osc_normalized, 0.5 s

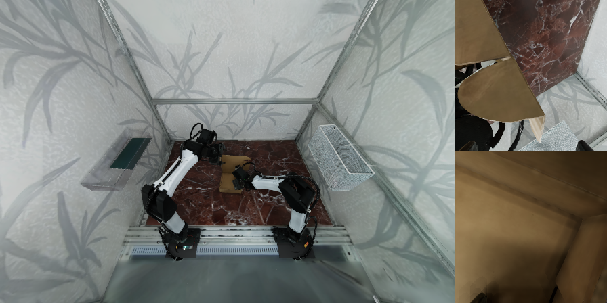R 319 -37 17, 46 14 -88, 32 -95 2, 66. L 360 70 265, 35 -57 -74, 86 -12 50, 70. Camera -116 47 878, 64 0 -77, 0 -100 -1

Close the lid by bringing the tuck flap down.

[0.000, 0.000, -0.001, -0.003, 0.003, 0.000, -0.45, 0.027, -0.075, -0.110, 0.007, 0.004, -0.012, -0.54]
